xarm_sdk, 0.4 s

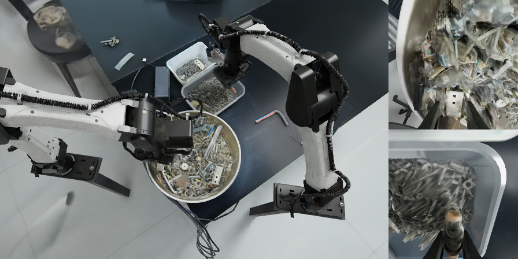R 348 -99 64, 1 0 -100, 72 -69 1, 22. L 49 73 105, 0 -3 -100, -3 -100 3, 32. Camera -118 -46 770, 37 5 -93, 14 -99 0
right.set_servo_cartesian([348.4, -98.9, 64.1, 179.7, -0.7, 46.3])
right.set_gripper_position(198)
left.set_servo_cartesian([49.1, 73.0, 105.4, 178.1, -0.3, -1.8])
left.set_gripper_position(293)

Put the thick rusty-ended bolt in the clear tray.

right.set_servo_cartesian([350.8, -98.1, 55.6, 179.8, 0.2, 46.8])
right.set_gripper_position(0)
left.set_servo_cartesian([49.6, 71.2, 95.1, 179.7, 0.1, -1.8])
left.set_gripper_position(255)
